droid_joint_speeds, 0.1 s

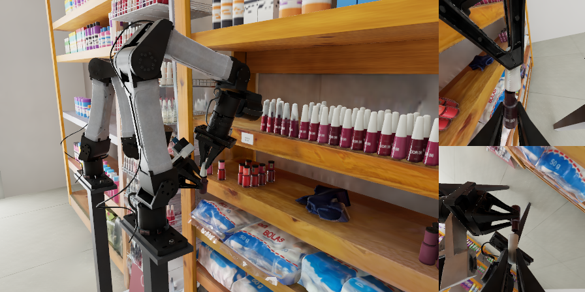R joints 1 82 63 -84 -15 -35, 179 -182 141, -23 26 -94, 51 -78 -35, 13. L joints -62 107 25 62 2 21, 190 -146 72, 40 -85 -33, -90 -30 -33, 23. Camera -273 -844 379, 59 78 -23, 80 -60 0

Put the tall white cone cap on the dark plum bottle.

[-0.01, 0.00, -0.01, 0.01, 0.00, -0.01, 1.00, 0.00, 0.00, 0.00, 0.00, 0.00, 0.00, 0.91]
